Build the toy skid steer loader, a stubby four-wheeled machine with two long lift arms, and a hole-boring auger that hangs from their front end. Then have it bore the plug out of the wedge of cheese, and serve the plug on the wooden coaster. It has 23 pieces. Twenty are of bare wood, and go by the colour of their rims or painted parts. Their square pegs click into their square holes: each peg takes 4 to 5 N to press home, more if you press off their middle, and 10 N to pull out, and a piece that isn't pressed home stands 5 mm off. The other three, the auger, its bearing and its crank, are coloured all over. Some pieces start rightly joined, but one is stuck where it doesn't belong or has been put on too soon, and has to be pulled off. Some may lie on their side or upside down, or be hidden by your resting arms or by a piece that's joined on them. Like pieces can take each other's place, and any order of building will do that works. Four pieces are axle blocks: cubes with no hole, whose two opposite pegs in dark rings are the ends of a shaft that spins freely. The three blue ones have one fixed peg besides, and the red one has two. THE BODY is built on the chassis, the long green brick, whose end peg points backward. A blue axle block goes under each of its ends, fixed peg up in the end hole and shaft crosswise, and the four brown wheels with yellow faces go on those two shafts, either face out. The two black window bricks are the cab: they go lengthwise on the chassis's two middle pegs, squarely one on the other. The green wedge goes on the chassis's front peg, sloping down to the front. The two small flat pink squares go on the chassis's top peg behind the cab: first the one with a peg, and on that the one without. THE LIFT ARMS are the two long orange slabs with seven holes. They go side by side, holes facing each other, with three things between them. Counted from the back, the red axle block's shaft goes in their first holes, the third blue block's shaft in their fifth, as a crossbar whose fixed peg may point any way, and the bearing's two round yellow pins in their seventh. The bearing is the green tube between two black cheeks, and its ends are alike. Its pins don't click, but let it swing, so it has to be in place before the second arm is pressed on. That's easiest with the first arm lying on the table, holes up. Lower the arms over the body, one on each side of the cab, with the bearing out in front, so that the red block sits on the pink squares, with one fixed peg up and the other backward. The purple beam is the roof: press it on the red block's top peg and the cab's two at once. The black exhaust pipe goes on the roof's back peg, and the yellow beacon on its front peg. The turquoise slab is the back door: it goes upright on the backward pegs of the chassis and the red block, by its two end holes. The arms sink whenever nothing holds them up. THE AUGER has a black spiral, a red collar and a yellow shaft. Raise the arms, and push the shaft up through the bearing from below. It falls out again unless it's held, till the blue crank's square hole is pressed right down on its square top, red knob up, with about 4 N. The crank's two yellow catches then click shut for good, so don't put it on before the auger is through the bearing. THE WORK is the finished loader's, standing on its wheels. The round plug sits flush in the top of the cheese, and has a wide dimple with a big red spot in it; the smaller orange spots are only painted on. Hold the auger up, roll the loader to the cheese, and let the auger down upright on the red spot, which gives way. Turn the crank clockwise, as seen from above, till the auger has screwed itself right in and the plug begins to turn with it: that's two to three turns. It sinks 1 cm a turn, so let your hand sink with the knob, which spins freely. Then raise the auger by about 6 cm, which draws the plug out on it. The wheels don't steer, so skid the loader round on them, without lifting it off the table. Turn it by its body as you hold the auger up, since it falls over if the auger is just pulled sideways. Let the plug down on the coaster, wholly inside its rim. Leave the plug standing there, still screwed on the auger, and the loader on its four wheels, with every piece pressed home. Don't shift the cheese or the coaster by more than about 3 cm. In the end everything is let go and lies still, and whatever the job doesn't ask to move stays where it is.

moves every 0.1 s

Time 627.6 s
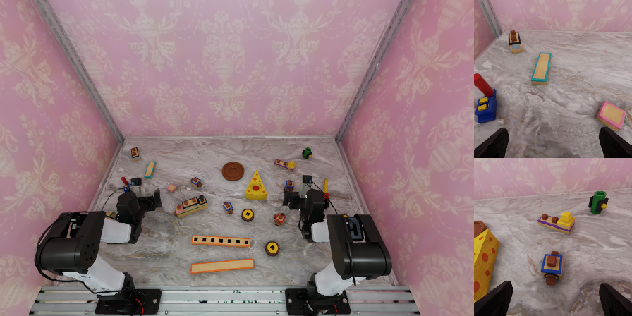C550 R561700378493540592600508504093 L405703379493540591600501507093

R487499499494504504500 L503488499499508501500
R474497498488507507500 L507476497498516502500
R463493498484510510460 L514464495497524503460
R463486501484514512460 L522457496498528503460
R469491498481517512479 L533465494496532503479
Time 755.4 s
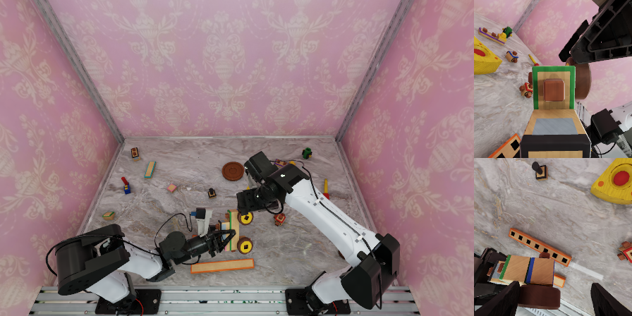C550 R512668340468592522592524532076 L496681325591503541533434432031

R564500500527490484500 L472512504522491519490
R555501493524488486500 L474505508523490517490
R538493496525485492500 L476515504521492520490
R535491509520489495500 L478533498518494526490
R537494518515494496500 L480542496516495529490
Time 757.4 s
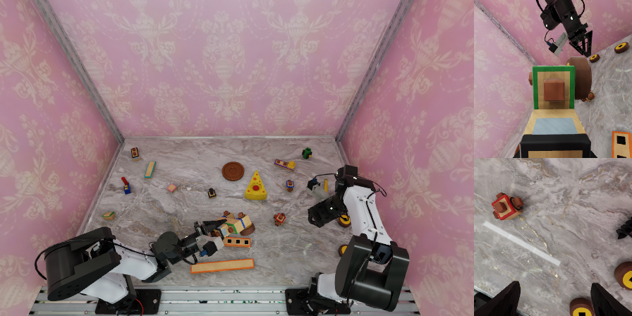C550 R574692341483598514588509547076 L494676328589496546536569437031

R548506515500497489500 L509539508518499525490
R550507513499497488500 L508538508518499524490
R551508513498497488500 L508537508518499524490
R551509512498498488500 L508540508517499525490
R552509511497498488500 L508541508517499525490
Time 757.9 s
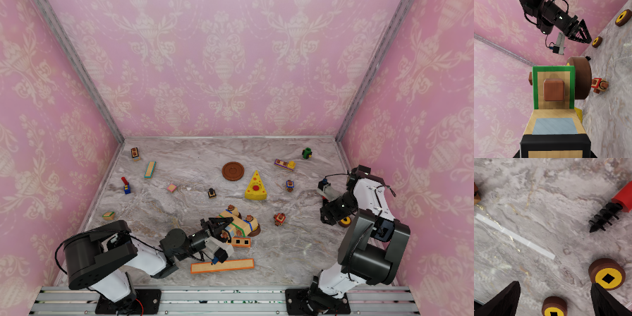C550 R588699345487599508588508547076 L498677330589496545523590464031

R540503508499498489500 L505540506510499521490
R538503507499498489500 L504541506508498521490
R535502506498498489500 L503540505507498520490
R537504507498499489500 L504539506506498519490
R532501505498499490500 L502540505502498517490
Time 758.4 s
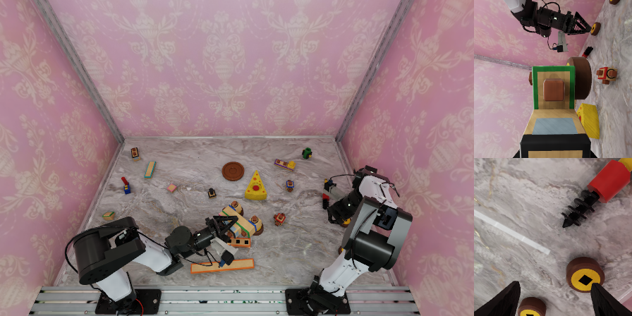C550 R597704347490599504587507548076 L501678332589496545512598485031

R529500503499499491500 L501542505501498517490
R527498504499499491500 L501541504502499517490
R527499504499500491500 L502540504502499517490
R525500503499500491500 L502538504502499516490
R523498502499500492500 L500537504499498515490
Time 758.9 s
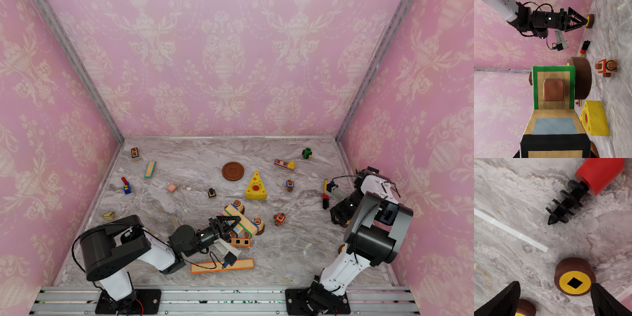C550 R601707347492600502587506549076 L503679333589497545504600499031

R523497502499500492500 L499538503496498513490
R523497503499500492500 L497538502493498512490
R523497503499500492500 L497538502491498511490
R522496502499500492500 L497538502490498510490
R520495502499500492500 L497538502490498510490
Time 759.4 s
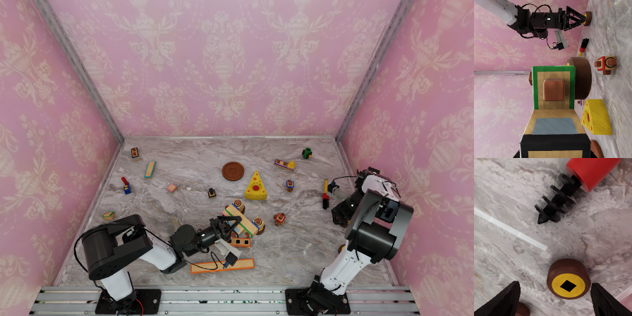C550 R603709348493600500587506549076 L504681333589499545501600502031

R519494501500501492500 L497535501490498510490
R518493501500501492500 L496527501492498508490
R517493501500501493500 L496521500493499506490
R517493500500501493500 L496518500495499505490
R517493500500501493500 L497514500496499504490
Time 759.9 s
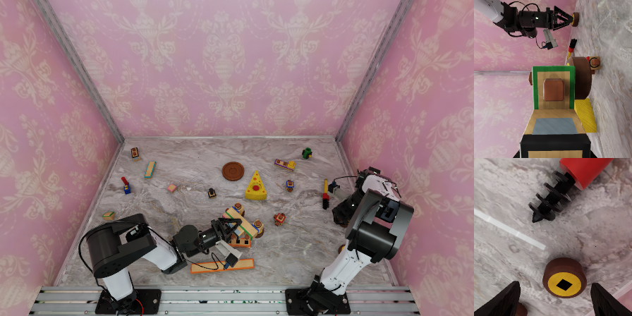C550 R604709348495600501587504549076 L503687334589506545496600496031

R514493500500500494500 L497511500497499504490
R509495501500500496500 L498506500
R505496501 L499502499
R502498500 L499498499
L500496499
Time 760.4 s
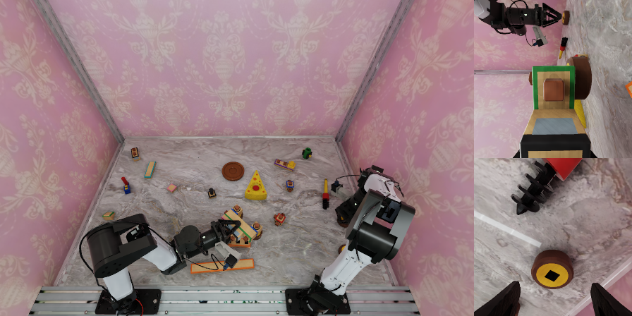C550 R608707348500600500587500549076 L503690334588511546492599493031

L501495500
L501494500
L501495500
L501495500
L501495500
L501495500
L500495500
L500495500
L500495500
L500496500
L500498500
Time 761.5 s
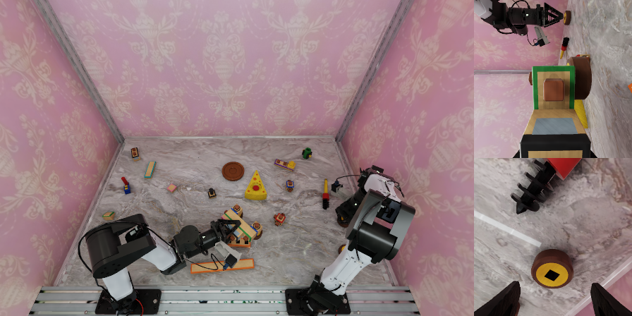C550 R608707348500600500587500549076 L502689334588510546492599493031

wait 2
R498505500
R498510500
R498514499
R498516499
R498515499
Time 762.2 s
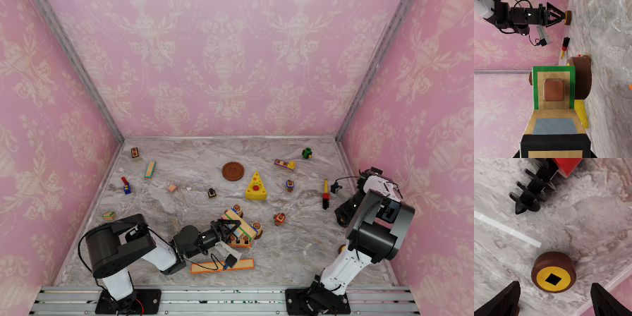C550 R608709348500600501587500549076 L503689334588510546493600493031

R499515500
R498516500
R498517500
R498517500
R498515499
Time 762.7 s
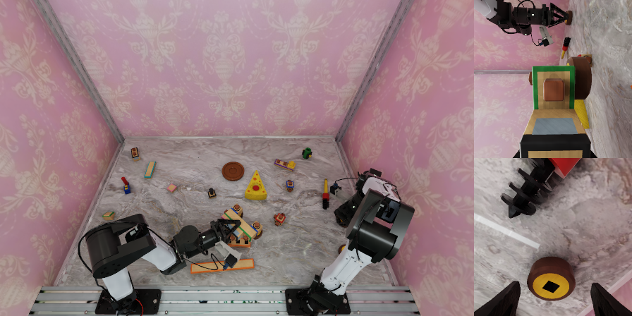C550 R608711348501600502587498549076 L503689334588509546493600494031

R497513498
R497511498
R497511498
R497511498
R497510498
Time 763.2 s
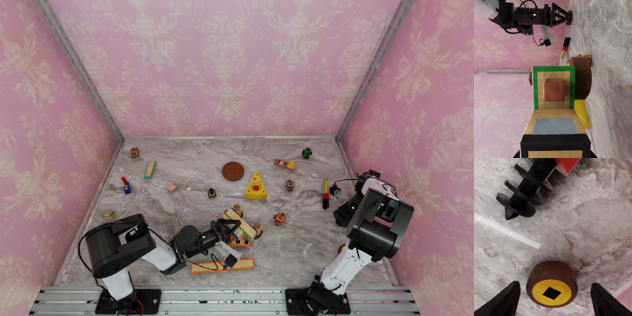C550 R608714348500600501587499549076 L503689334588509546493600494031

R498506499
R499502500
hold
hold
hold
hold
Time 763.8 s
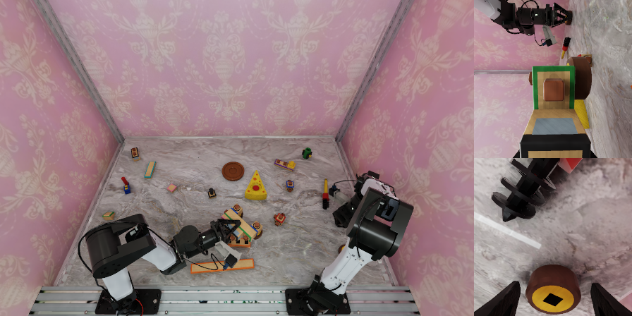C550 R607715348500600501587500549076 L503689334588509546493600494031

R500500500499500499465
R500499500499500499465
R500499499499500499482
R501499499499501499491
R501499499499501499491
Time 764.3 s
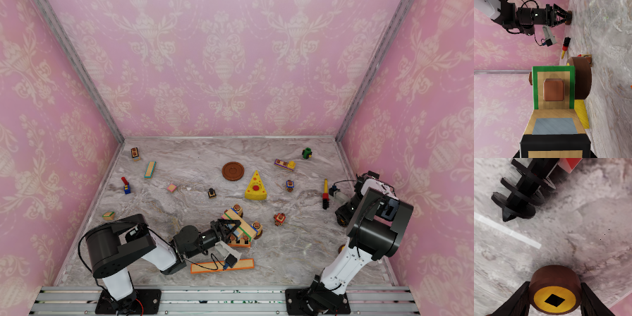C550 R607715348500600501587500549051 L503689334588509546493600494031

R501499499499500499491
hold
hold
R501487500
R500475500
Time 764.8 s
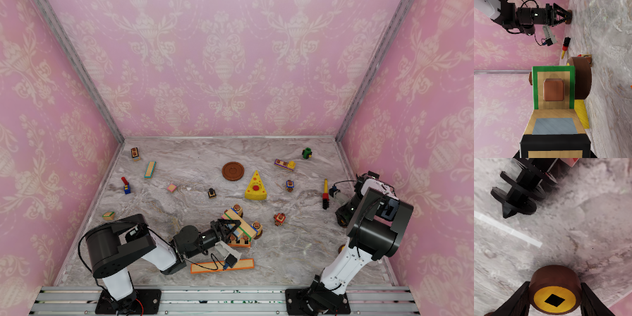C550 R607714347500600499588501548051 L503689334588509546493600494031

R490467500501497500490
R481463499502493500490
R470463496502490500490
R466465494502489501490
R464469492502489501490
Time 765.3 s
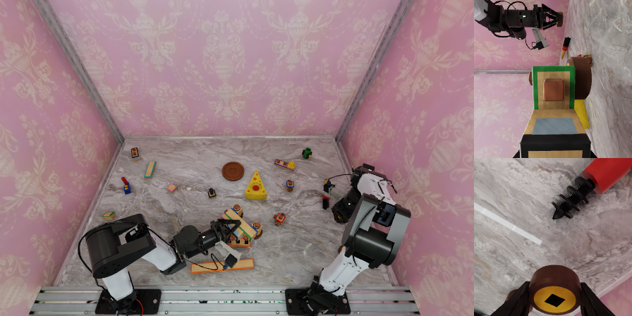C550 R599703347500600499583501556051 L503689334588509546493600494031

R462474489501489502490
R460477488500489502490
R459478488500489503490
R460479488500489503490
R460480487500490503490
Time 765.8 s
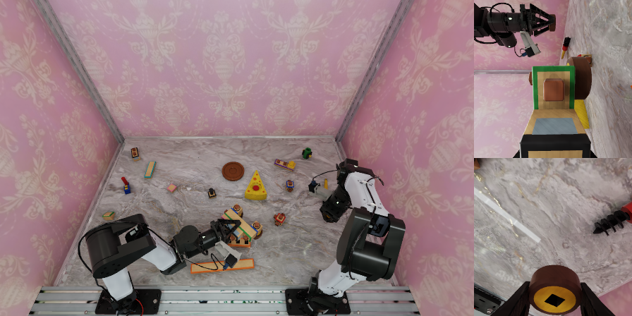C550 R585695344500600498573501568051 L503689334588509546493600494031

R459481487500491504490
R459481487500491504490
R459482486500492504490
R459481486500492504490
R459481487500492504490
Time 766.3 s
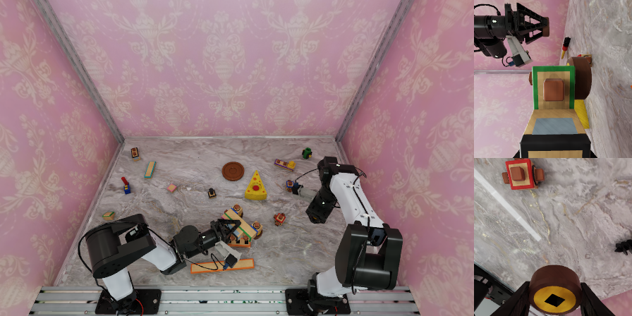C550 R569689340499600497562503578051 L503689334588509546493600494031

R459481488500492504490
R459480490501492504490
R459478491502492504490
R459477492503492504490
R460478492502493505490
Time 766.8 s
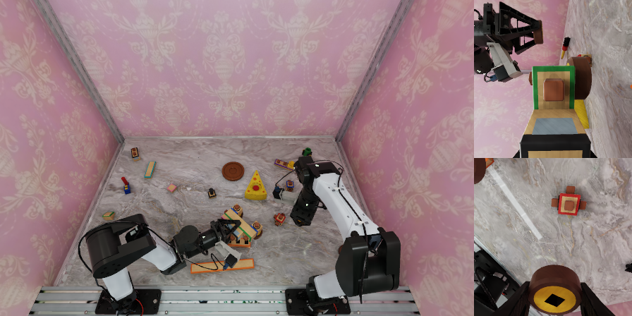C550 R554685336499600494549506587051 L503689334588509546493600494031

R460479491502493505490
R460480491501493505490
R459481490501493505490
R458481491501493505490
R471487494500496504490
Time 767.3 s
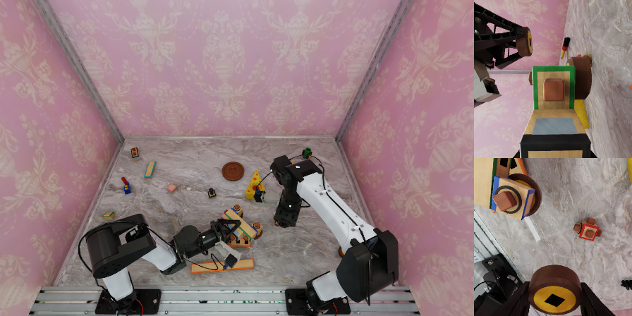C550 R538679333497600495537505593051 L503689334588509546493600494031

R473490495499497504490
R475492495499497504490
R474492496500496504490
R478492496500497504490
R482494497500498504490
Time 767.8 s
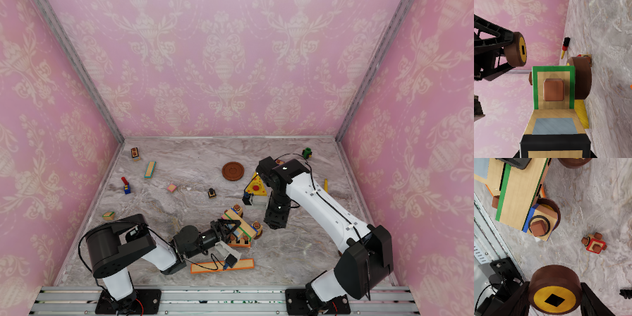C550 R531678331497600494531506595051 L503689334588509546493600494031

R484495498500498504490
R483495498500498504490
R483495499500498504490
R485495500500499504490
R486495500500498504490
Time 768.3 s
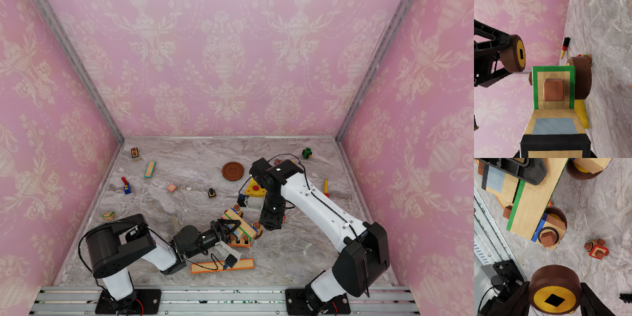C550 R527678330497600494529507596051 L503689334588509546493600494031

R486495499500498504490
R486495499500498504490
R487495499500499504490
R489495500500499504490
R491495500500500504490
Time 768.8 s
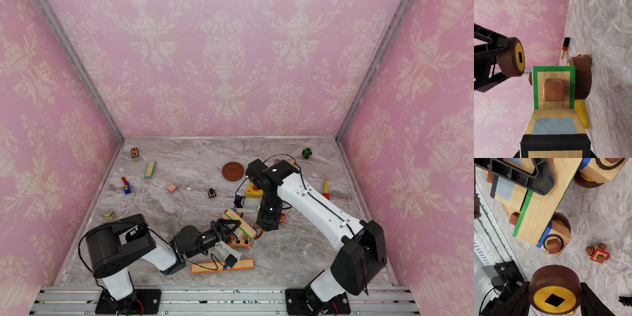C550 R525678330497600493527507596051 L503689334588509546493600494031

R492495501500500504490
R492495501501500504490
R493495501501500504490
R493495501501499504490
R494495501501499504490
R495496501501499503490
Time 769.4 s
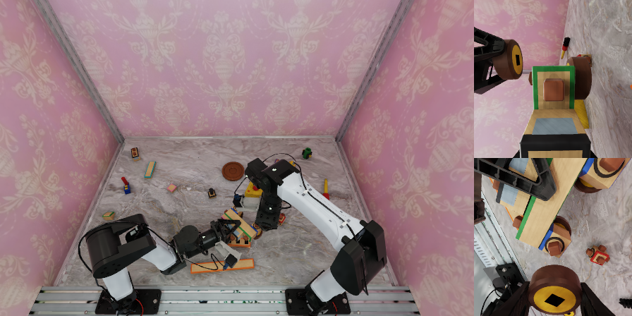C550 R523677330495600493527508596051 L503689334588509546493600494031

R497498501
R498499501
hold
hold
hold
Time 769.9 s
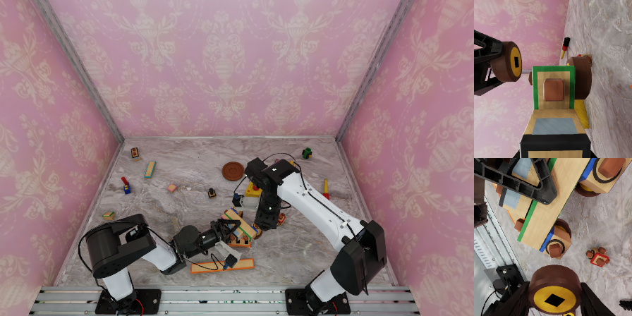C550 R523677330494600494527508596051 L503689334588509546493600494031

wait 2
R498499500500508499490
R496499501499517499490
R494499502499524499490
R494501503498529498490
R493503503497531497490
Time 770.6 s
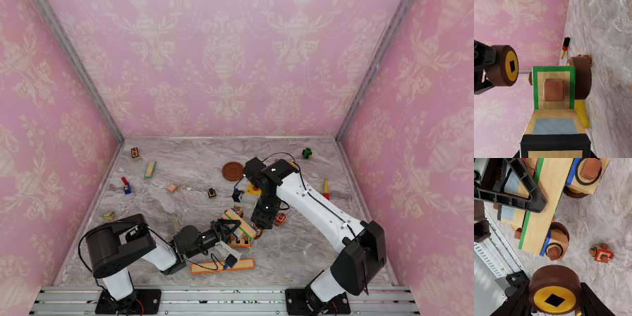C550 R521675330493600495544507589051 L503689334588509546493600494031

R493504503497532497490
R493504503497532497490
R494503503497533497490
R494503504497533497490
R494503504497533497490
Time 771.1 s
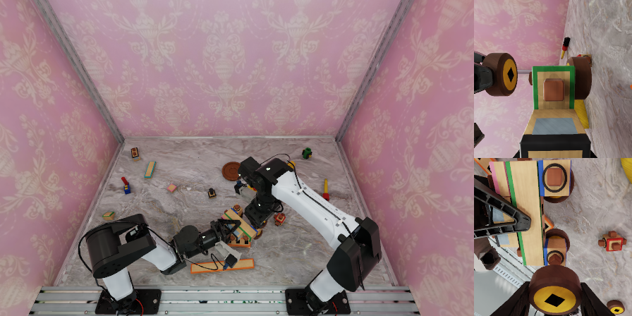C550 R518675331493600495573508568051 L503689334588509546493600494031

R496504503498525497490
R498504502498516497490
R500507502499510498490
R500510502499506498490
R500512502499504498490
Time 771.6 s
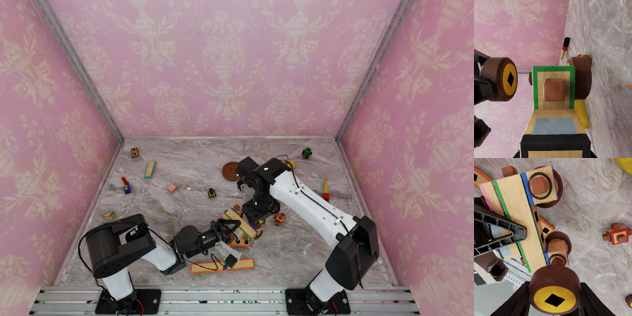C550 R516676331493600496582508556051 L503689334588509546493600494031

R501516501499503497490
R502517499498503497490
R503515499498502497490
R503511500499502497490
R503509500499502497490
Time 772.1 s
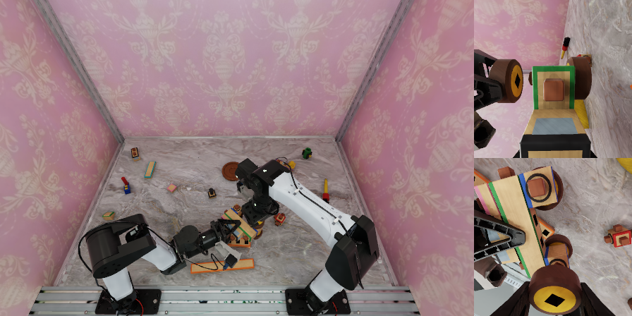C550 R516678331493600496583508556051 L503689334588509546493600494031

R503509500499502497490
R504509499498502497490
R504508499499502497490
R503506500
R502503501
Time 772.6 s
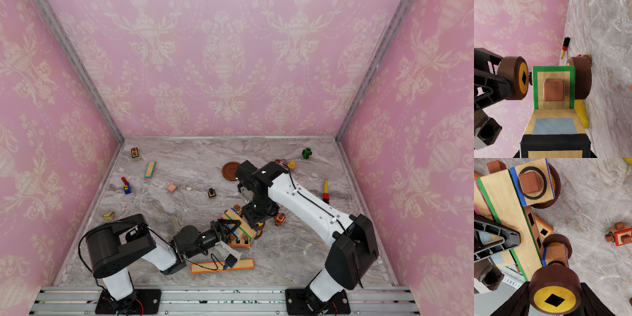C550 R517680331495600495584508554051 L503689334588509546493600494031

hold
hold
hold
hold
R500502500499500501490
R500504501499501503490
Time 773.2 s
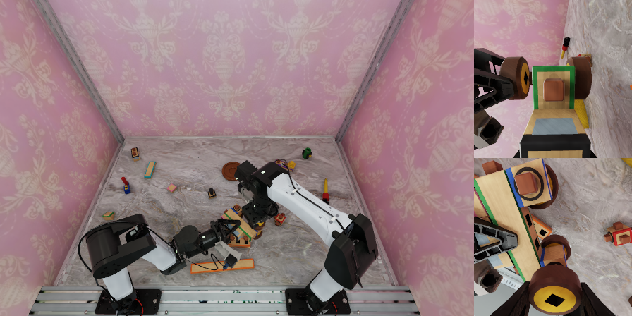C550 R517680331495600495584507554051 L503689334588509546493600494031

R500504501
R500503500
R499502500
R499504499
R500503499
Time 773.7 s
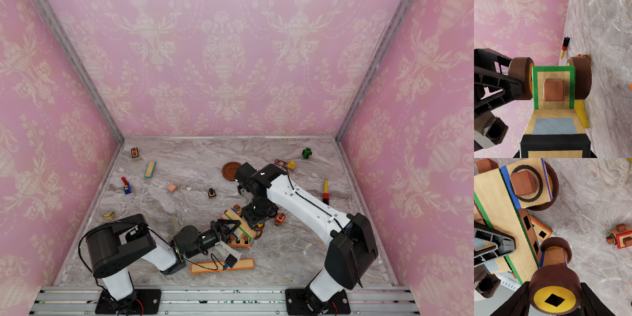C550 R517682331495600495584507554051 L502689334588510546493600494031

hold
hold
hold
hold
hold
R500498499
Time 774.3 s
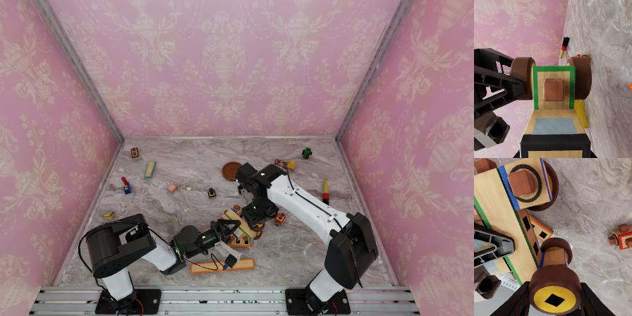C550 R517683331494600494584509553051 L502689334588510546492599493031

R500498499
R500498499 L501498500
R500498499 L501498500
R500498499 L501498501
L500498501
